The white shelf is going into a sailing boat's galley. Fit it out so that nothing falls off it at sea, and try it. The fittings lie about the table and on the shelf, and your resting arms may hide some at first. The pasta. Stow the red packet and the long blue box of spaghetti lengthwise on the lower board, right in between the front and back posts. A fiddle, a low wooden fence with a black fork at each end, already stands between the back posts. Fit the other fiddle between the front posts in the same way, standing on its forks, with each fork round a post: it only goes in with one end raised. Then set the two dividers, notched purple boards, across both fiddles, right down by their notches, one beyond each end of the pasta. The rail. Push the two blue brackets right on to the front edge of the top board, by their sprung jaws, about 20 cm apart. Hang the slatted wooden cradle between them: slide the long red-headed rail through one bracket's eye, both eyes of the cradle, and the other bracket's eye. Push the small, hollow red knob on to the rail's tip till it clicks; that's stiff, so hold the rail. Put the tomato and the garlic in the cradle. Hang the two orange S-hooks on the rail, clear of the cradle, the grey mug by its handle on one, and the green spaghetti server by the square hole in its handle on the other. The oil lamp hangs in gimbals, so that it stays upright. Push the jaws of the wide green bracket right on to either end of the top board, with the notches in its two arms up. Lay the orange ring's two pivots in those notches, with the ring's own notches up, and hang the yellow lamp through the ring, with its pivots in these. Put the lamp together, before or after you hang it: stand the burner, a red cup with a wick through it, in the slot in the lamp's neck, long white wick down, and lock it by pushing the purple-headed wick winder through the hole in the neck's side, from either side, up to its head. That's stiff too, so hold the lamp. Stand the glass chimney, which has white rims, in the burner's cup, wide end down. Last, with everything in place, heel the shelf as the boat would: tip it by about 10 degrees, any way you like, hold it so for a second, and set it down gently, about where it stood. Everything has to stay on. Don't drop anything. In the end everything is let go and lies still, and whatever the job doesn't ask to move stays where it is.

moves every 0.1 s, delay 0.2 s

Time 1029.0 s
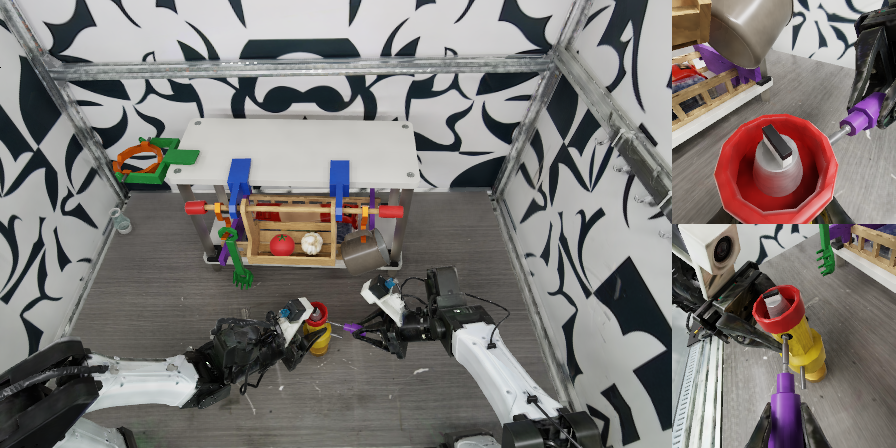C550 R507683335411544512528533590020 L489688343575530559560504420040

R503498500 L498500502497498498490
R503498500 L499500502497498498490
R503498500 L498500502497498498490
R503498500 L498500502497498499490
R503498500 L499500502497498499490
R502499499 L499501502497498499490
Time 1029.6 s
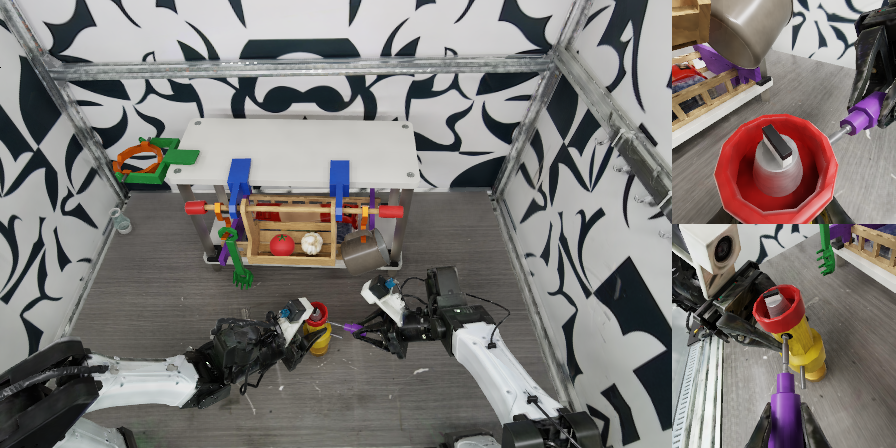C550 R507683335411544512528533590020 L489688343575530559560504420040

L498501502497498499490
L498500502497498499490
L499500502497498499490
L499500502497498499490
